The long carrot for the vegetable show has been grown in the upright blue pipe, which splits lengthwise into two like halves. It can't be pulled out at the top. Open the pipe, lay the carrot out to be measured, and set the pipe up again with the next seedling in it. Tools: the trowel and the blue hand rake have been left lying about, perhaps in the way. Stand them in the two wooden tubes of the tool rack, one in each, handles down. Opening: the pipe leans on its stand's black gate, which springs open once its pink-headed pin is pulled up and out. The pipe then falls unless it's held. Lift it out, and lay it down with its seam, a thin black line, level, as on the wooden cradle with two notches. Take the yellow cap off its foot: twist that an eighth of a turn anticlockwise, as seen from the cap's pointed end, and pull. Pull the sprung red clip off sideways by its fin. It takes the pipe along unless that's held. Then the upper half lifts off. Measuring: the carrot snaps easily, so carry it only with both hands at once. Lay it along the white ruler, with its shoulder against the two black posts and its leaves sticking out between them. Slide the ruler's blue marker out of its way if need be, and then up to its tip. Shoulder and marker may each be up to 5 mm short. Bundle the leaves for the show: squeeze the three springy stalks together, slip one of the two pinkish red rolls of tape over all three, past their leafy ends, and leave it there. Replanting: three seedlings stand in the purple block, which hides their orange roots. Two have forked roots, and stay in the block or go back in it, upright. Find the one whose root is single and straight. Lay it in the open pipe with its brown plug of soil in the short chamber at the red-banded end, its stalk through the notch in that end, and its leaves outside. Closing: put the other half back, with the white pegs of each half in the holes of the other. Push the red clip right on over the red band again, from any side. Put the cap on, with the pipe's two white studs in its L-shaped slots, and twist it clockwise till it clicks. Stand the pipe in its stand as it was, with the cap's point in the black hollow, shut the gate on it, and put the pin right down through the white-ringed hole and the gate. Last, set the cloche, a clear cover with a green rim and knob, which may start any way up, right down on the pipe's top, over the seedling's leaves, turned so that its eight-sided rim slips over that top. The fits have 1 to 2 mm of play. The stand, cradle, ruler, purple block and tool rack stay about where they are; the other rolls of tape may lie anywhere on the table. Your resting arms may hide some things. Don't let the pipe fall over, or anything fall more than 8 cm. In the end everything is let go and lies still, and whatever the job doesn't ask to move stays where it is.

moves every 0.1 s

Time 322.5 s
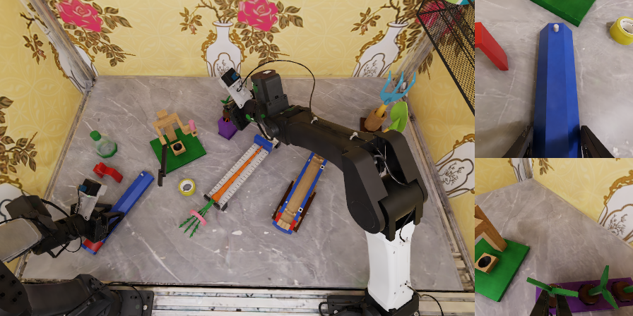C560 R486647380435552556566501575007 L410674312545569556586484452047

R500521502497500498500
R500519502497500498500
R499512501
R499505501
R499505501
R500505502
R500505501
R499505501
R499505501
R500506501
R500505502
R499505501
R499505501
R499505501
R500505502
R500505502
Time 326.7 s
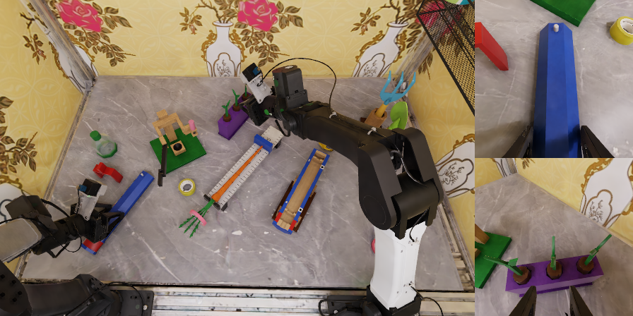C560 R499649384439554558571504571032 L410674312545569556586484452047

R499502502
hold
hold
hold
hold
R499502500
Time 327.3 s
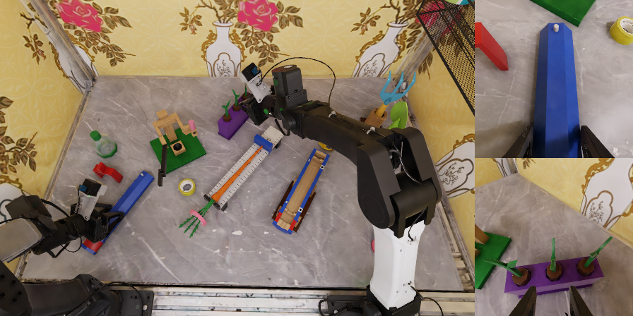C560 R499649385439554558570503571032 L410674312545569556586484452047

R500502500
hold
hold
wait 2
R496504504500500500495
R493507507500499500495
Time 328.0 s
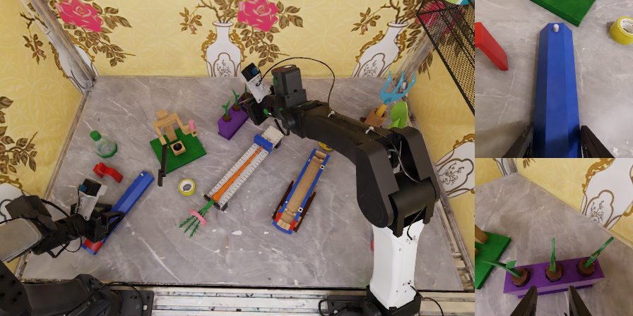C560 R498649385439554558570503571029 L410674312545569556586484452047

R493508507499499500494
R494508506499500500494
R494506505500500500494
R493504505
R494503504
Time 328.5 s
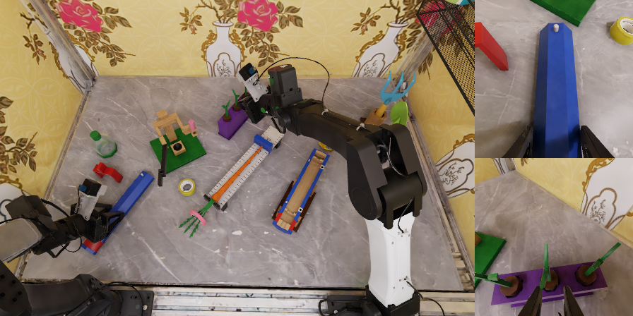C560 R497652389439555557570504572021 L410674312545569556586484452047

R493502503
R492501503501499500500
R490501504
R491502502
R492503499
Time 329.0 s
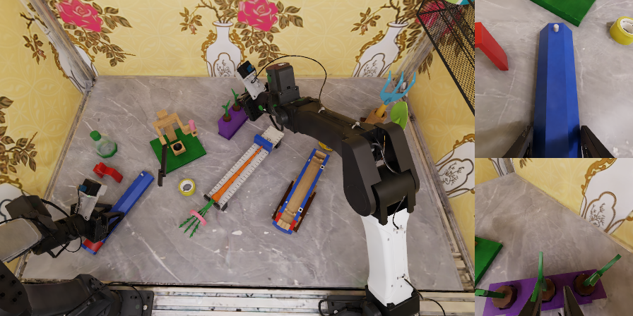C560 R496653391438554558570503572021 L410674312545569556586484452047

R494503497
R495502497
R495501497
R495501497
R495501498
R497501498
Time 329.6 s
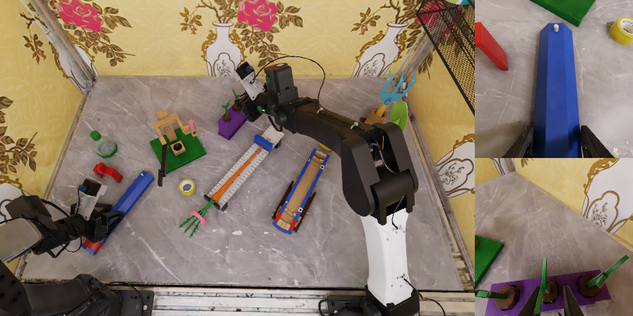C560 R495653391438554557569503572021 L410674312545569556586484452047

R497501499
R498501499
R497501499
R497501499
R498501499
R498501498
R498501498
R498501498
R498501498
R498501498
R498501498
R498501499
hold
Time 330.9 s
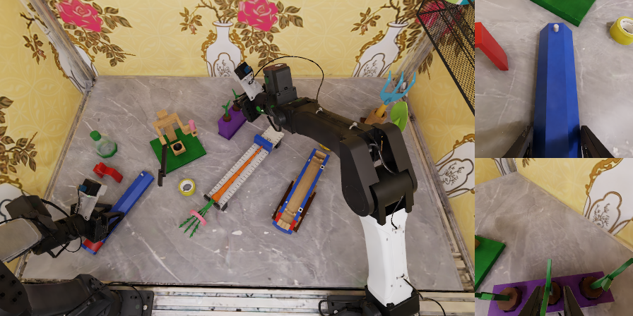C560 R494653390438554557569503572021 L410674312545569556586484452047

hold
R502501500
R502501501
R502501501
R502501501
R501501500500500500495
R501501500500500500495
R501501500500500500494
R502501500500500500494
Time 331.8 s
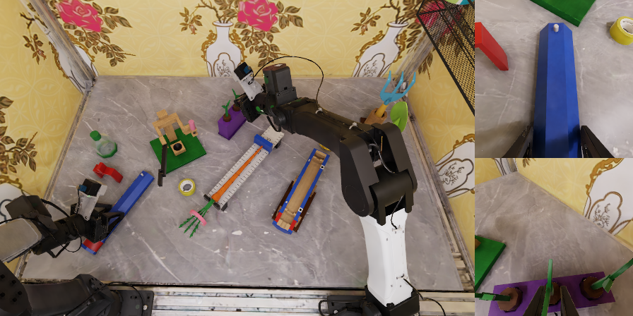C560 R494653390438554557569503573013 L410674312545569556586484452047

R502501500500500500495
R501501500500501500495
R501501500500501500495
R501501500500501500495
R502501501500501500495
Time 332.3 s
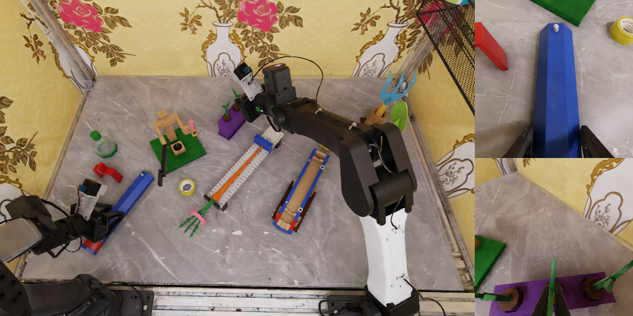C560 R494653390438554557569503573005 L410674312545569556586484452047

R502501501
R502501501
R503501501500501500507
R502501501
R502501501
R502501501
R502501501
R502501501
R502501501
R502501501
R502501500
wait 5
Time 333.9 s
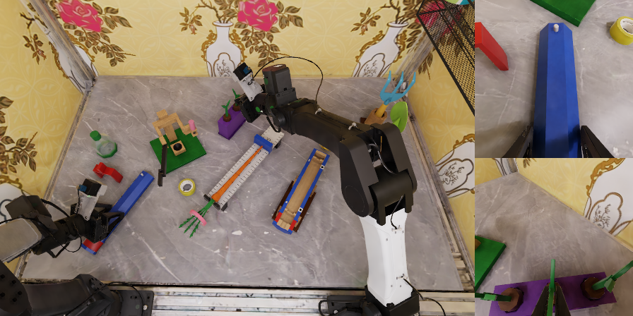C560 R493653390438553557569503573005 L410674312545569556586484452047

R501496500
R501492499501500501500
R500488499
R500484499502500501500
R501479499
R501475499503500502500
R501476499503500502500
R501476499503500502500
R500476499503500501500
R500476499503500501500
R500476499503500501500
R501476499503500502500
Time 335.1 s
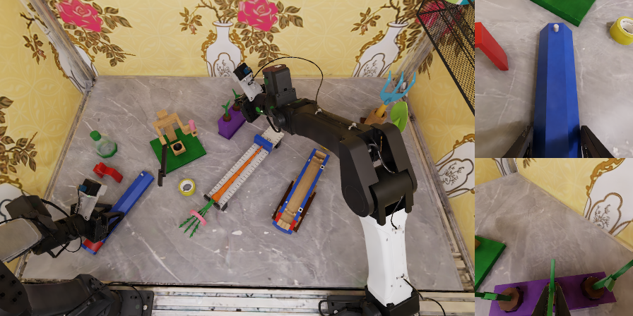C560 R494653390438553557569503573005 L410674312545569556586484452047

R501476499503500502500
R500477500503500502500
R500480500503500501500
R500482500
R500482500
R500482500
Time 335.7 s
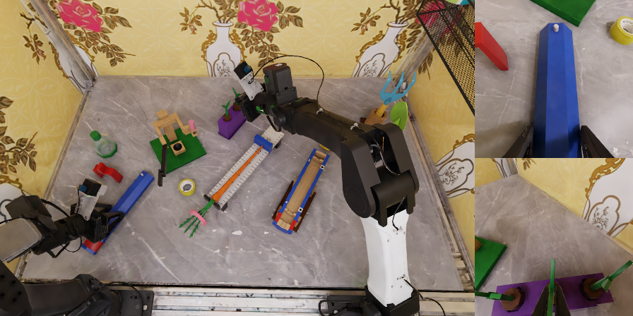C560 R494651390438553558569502572005 L410674312545569556586484452047

R500482500
R500483500
R499487500
R499493501
R499498501
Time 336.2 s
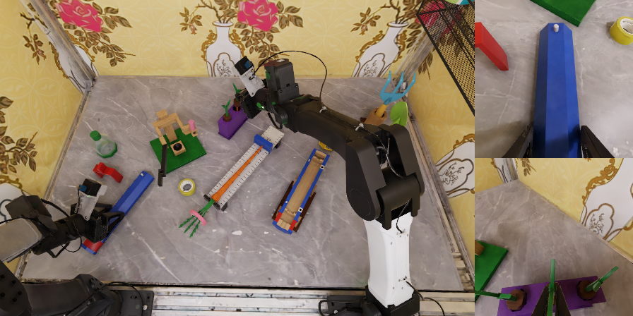C560 R494647390438551559569501572005 L410674312545569556586484452047

hold
hold
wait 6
R499489500502499502500
R500480499504499502500
R501472496504499502500
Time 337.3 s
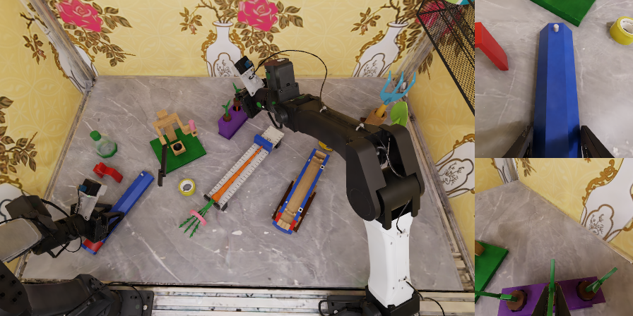C560 R494646390437551559569501572005 L410674312545569556586484452047

R501464493504499503500
R502460488503498502500
R503462483502497501500
R507467472501494494500
R511471463500491487500
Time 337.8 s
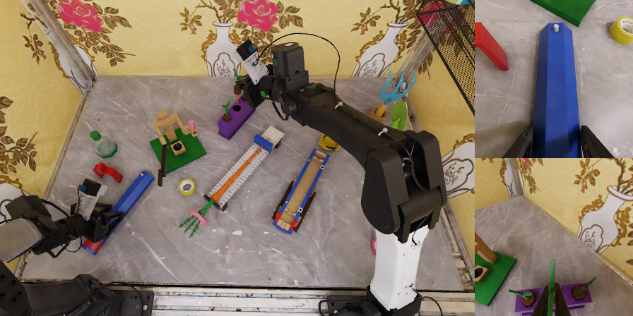C560 R495629386436547561567497574005 L410674312545569556586484452047

R513480463499490484500
R514489468499491483500
R512496473499492483500
R512500475499493483500
R514491469500491480500
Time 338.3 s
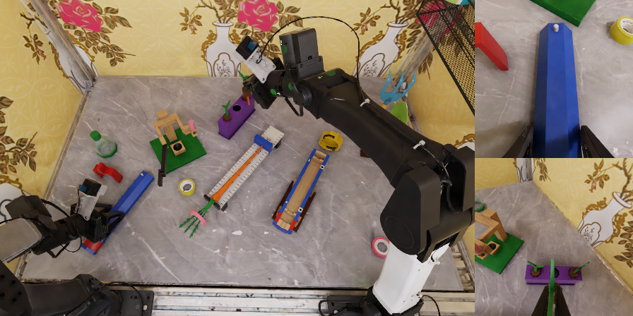C560 R500622376440558555558484580005 L410674312545569556586484452047

R515480462501488477500
R514470455503485475500
R514469450503484474500
R515477447502483473500
R517485448500483472500
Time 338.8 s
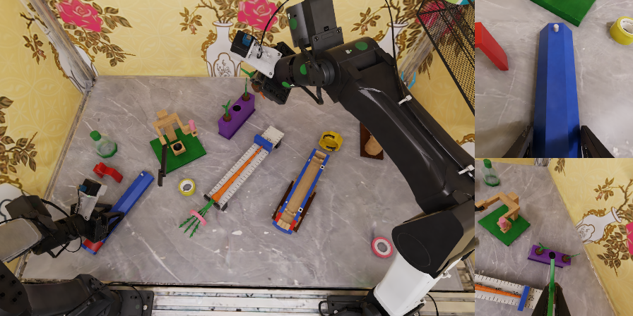C560 R504605362447568552538465585005 L410674312545569556586484452047

R518494450499483471500
R519497452500484471500
R518503452500484471500
R519504453501484471500
R518507455502484471500
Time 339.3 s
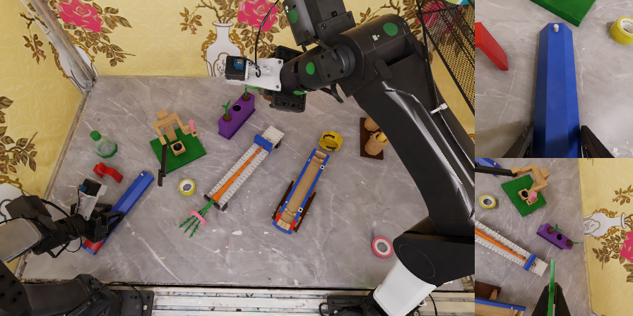C560 R509600346461580546508453588005 L410674312545569556586484452047

R518509458504484472500
R513513465507485475500
R509516472511486477500
R508527473509487477500
R507533476508488478500
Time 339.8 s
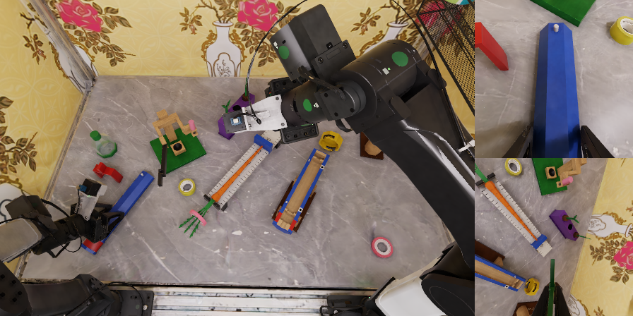C560 R512603331474584547478447582005 L410674312545569556586484452047

R506528484506491483500
R506530486505492484500
R506532484505492484500
R505531484504493486500
R506533482504493485500
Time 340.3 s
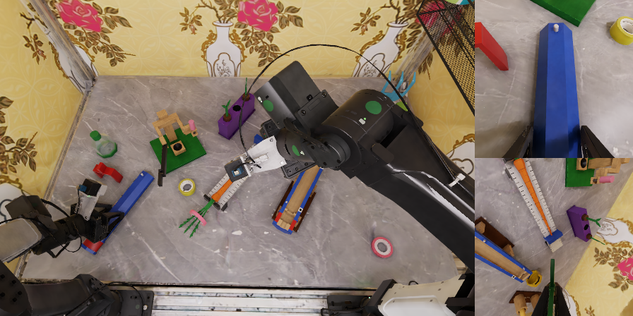C560 R515614323484586548459450576005 L410674312545569556586484452047

R507534482504493485500
R507532483503494486500
R507534482503493485500
R508536481504493484500
R508533482504494485500
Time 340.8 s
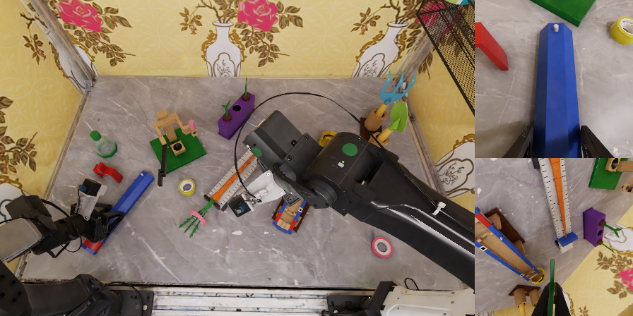C560 R516626315493586550445455570005 L410674312545569556586484452047

R509534480503493485500
R509535480504493485500
R510533481503494485500
R510535479503493484500
R511535480503493484500
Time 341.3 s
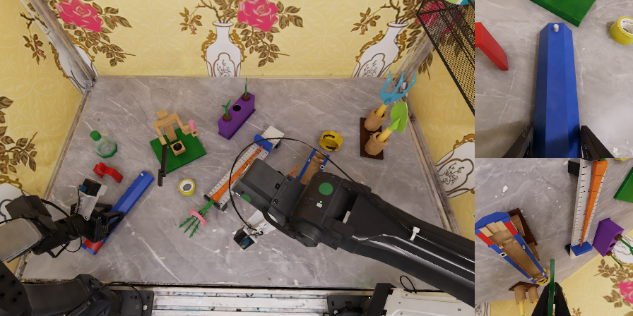C560 R518636307500586552433462564005 L410674312545569556586484452047

R512534480502494485500
R513530482501495486500
R512525485501496488500
R513523486500497488500
R513521487500498489500
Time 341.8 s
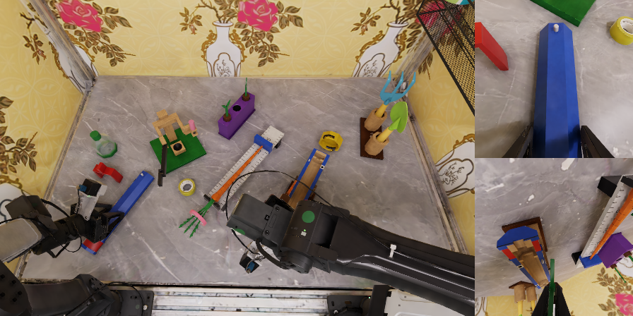C560 R519645300506585552423470557005 L410674312545569556586484452047

R513519489499499490500
R514518490499499490500
R514518491499499490500
R514518490499499490500
R514518490499499490500
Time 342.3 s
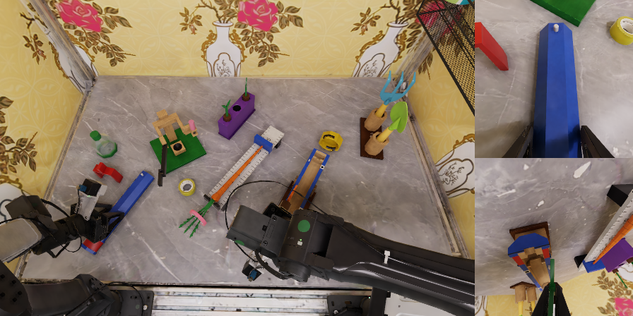C560 R520648297507585552421473555005 L410674312545569556586484452047

R514518491499499490500
R513516493499500490500
R513514495500500491500
R512512496500500491500
R513512496500500491500
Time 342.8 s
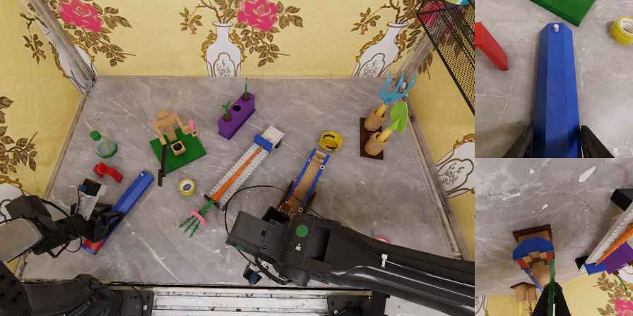C560 R520649296508585552420474555005 L410674312545569556586484452047

R512512496499500491500
R513513496499500491500
R513512496499500491500
R512512496499500491500
R513513496499500491500
R513513496499500491500
R513513496499500491500
R513513496499500491500
R513513496499500491500
R511511497499500492500
R508506498500500495500
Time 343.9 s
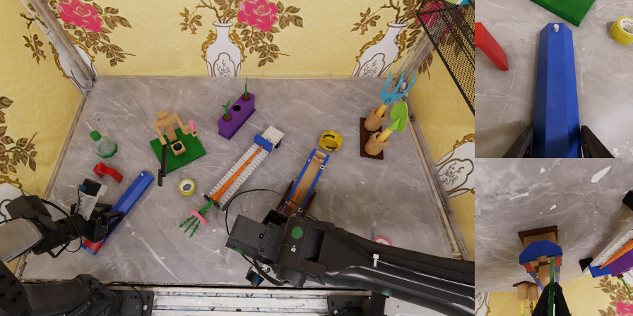C560 R522652295512585551419479555005 L410674312545569556586484452047

R505502499500500497500
R504501499
R503500499
R503500499
R503500499
R503500499
R503501499
R503501499
hold
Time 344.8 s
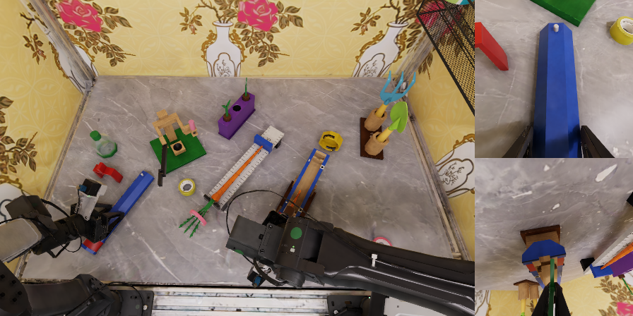C560 R523652295513585551419480555005 L410674312545569556586484452047

hold
R502506498499500497500
R502510497498500495500
R502511497498500494500
R503511498498500494500
R502509499498500495500
R502508499499500496500
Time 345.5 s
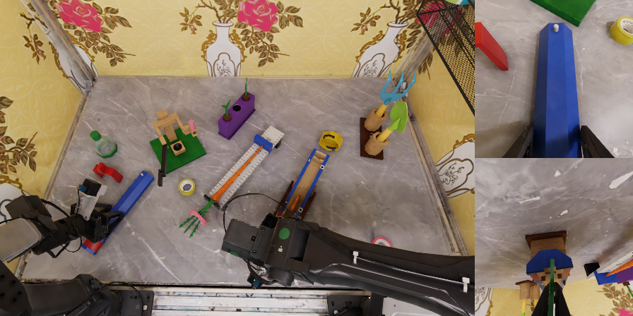C560 R523656294518585550418486555005 L410674312545569556586484452047

R502509499498500495500
R502509499498500495500
R501509499498500495500
R501505500499500497500
hold
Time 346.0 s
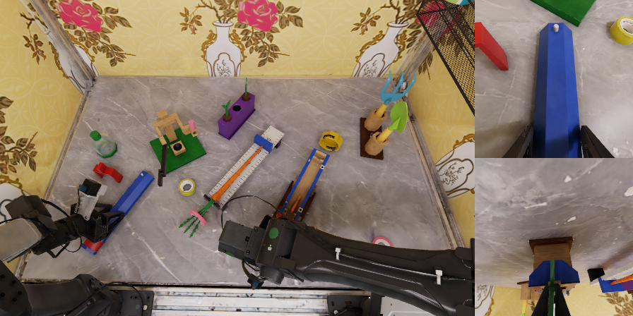C560 R524659294523585548417492555005 L410674312545569556586484452047

hold
hold
R499497499500499501540
R498494498500499503540
R497483494502497508540
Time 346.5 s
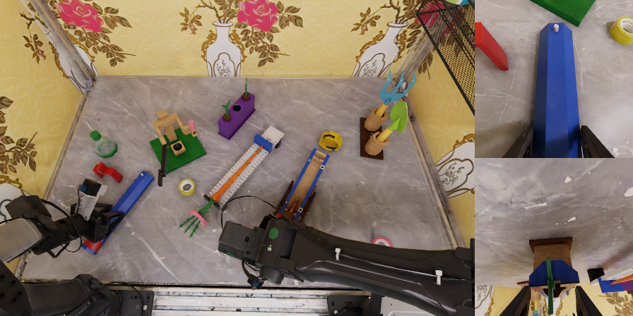C560 R523659294523585548417491555047 L410674312545569556586484452047

R496472491503496513533
R500464489504496516524
R504464490503498516508
R511474498500507513500
R514482506498515511500
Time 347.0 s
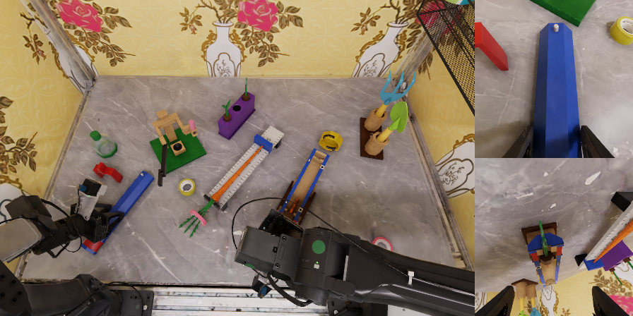C560 R523647291506584554418473551075 L410674312545569556586484452047

R515489514496521510500
R514488520496525511500
R511486522497526513500
R510486522497526513500
R509488522498526512500
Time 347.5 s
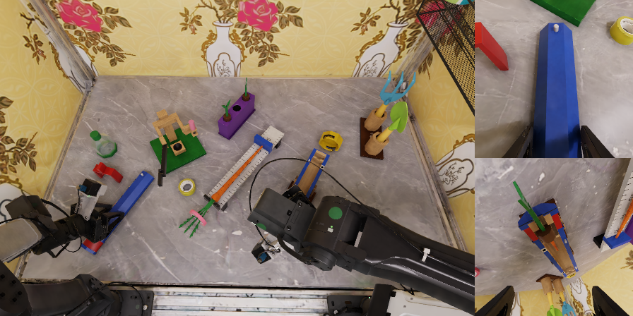C560 R531643300514586548444467576075 L410674312545569556586484452047

R509490522498526512500
R509491523499526513500
R510491524499526513500
R510490526500526514500 L500500501
R509490527501526514500 L499500502501500501490
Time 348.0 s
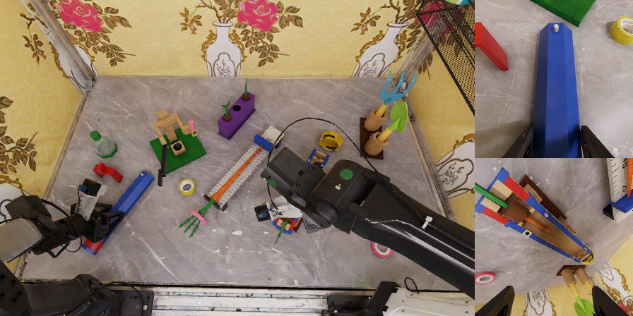C560 R537640308520588543473463589075 L410674312545569556586484452047

R506492523501522513500 L502492498504500503490
R503494519501518512500 L504485494506500506490
R501495516501515511500 L505478491508500510490
R501495516502514510500 L505475489507500512490
R502494519503515510500 L507471489502500508490
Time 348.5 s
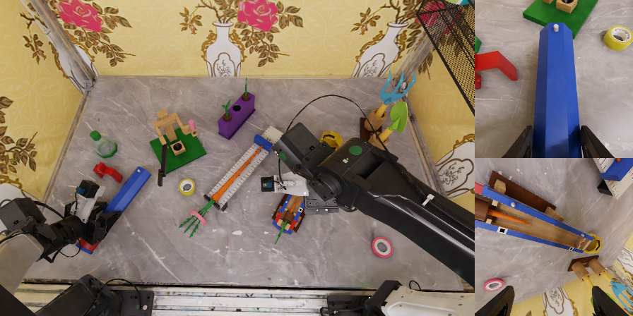C560 R541639315522590539499461592075 L410667312538567564587497451047

R504494521503516511500 L509467489496500504490
R505494523504517511500 L510463490493500501490
R500494518503512510500 L506472494494500500490
R500494518503512510500 L506472495493499500490
R501495519503513510500 L507471495492499500490
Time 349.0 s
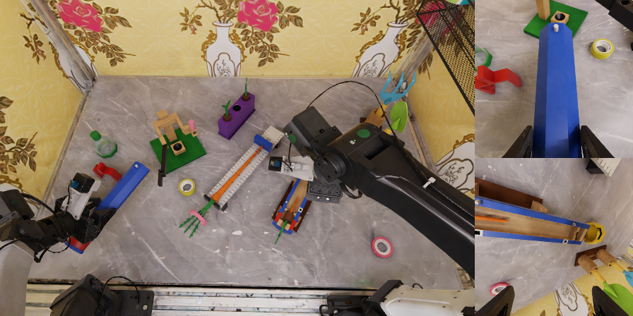C560 R545639320524591535520460590075 L413653309536570562586501449047

R504495521504516510500 L506460499494499501490
R503495518503513509500 L502466500496498502490
R503495517503513509500 L507469501495498503490
R505495518503514509500 L512471503493498504490
R508496519502517509500 L515463507494499506490
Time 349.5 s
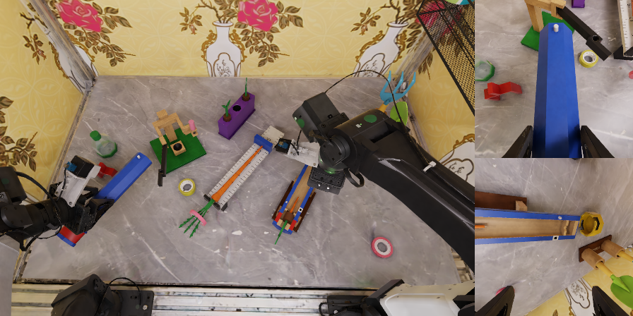C560 R549638326525591532538460584075 L418639311535574557584502446047

R512497522502521510500 L515464512497497507490
R514497524502523511500 L516471515498496506490
R515497527503525512500 L518479516498496506490
R514497528504526513500 L516479519499495506490
R512498529505526514500 L518479522500494505490
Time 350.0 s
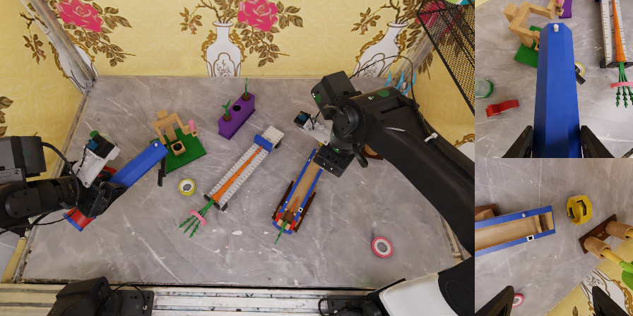C560 R557639334525593526564464568075 L429630316534578552580505440047

R510499530506527514500 L521479524502494504490
R509499531507527515500 L524480525503494503490
R509500532508527515500 L525480528505494503490
R507500529508524514500 L528480528506494501490
R505499528508521513500 L531482527507494500490
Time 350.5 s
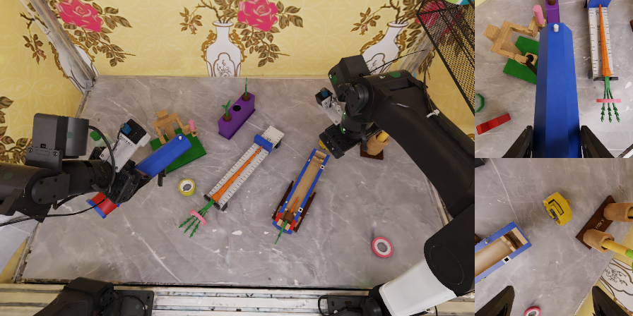C560 R563640343522595522586470541075 L444627320533581547578505437047

R503499527508519512500 L534482526507494499490
R501497523508514510500 L523483523508493499490
R501498523508514510500 L525484523509492498490
R503499525508516510500 L529485523510491497490
R504499528508517511500 L536486523510493497490
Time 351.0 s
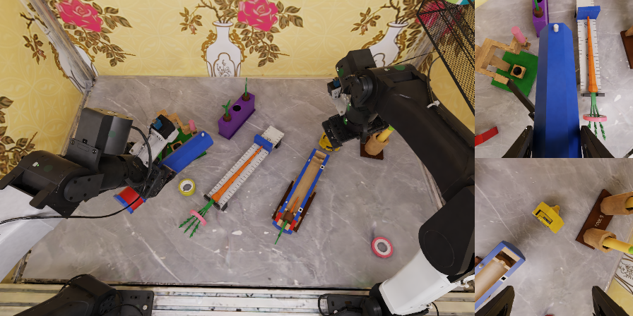C560 R565641349519596522594476523075 L457628322534582547578504437047

R505501529509518511500 L539487524510492496490
R505502528509518511500 L539486525511491495490
R503501527509518511500 L537485524512490494490
R502502529509518512500 L539485524512490494490
R501504529509519512500 L540485524512490494490
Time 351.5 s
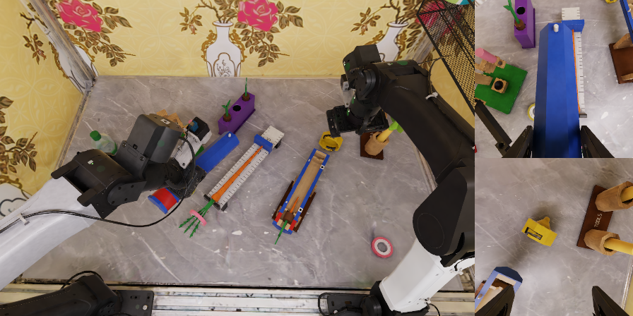C560 R568644354516596522599483503075 L472630323534581548578504438047

R501504528509518512500 L539485523511491493490
R499507527508518512500 L540486522511491493490
R498509527509519513500 L542486522511491493490
R497510527509518512500 L541486521510491493490
R494514526508518512500 L543487521510491493490
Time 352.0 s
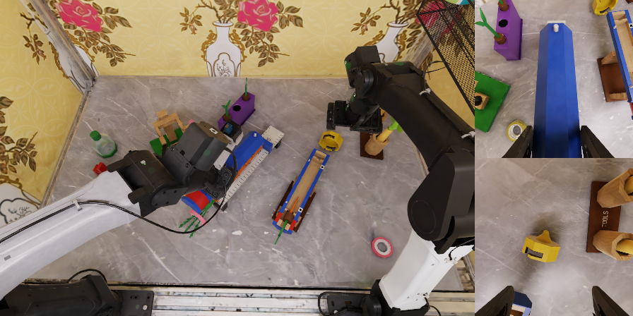C560 R568649360511597524597494478075 L489634324534579551580503440047

R492518524507517512500 L541487520510491493490
R491520522506516512500 L540487519510492493490
R493514518506512509500 L528485518510493494490
R495514514504510507500 L523485517509493494490
R497513511504509506500 L521485515508494495490
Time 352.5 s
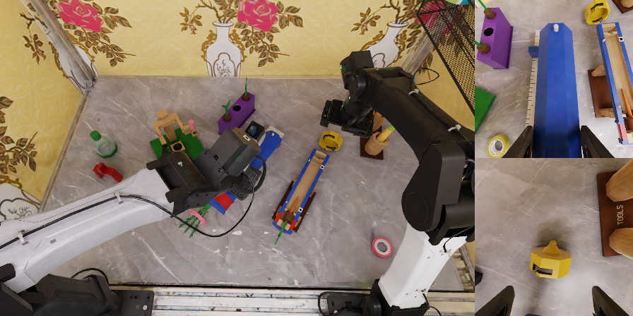C560 R567655364507597525593503463075 L501636325534578553582503442047

R498514510503509505500 L523486514507495495490
R498514509502508505500 L521488512506495495490
R498512509502507504500 L517489512506495496490
R498510509502505504500 L515488512507495496490
R498509508502505504500 L515487512507495496490
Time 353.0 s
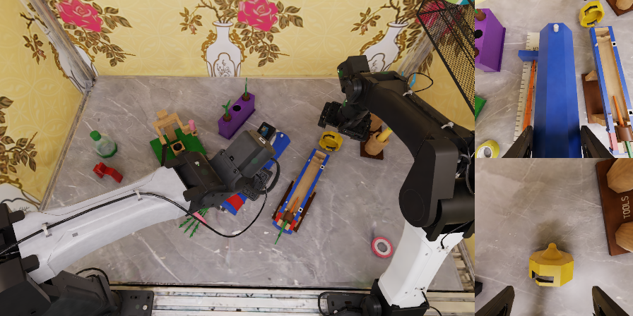C560 R567659365507597524589505455075 L506638325535578552582502442047

R498509508502504503500 L514487511507496496490
R498510507502504503500 L515487512507496496490
R498509507502503503500 L513487512507496496490
R498508507502502503500 L511486513507495496490
R498505508503502503500 L508486512507495496490
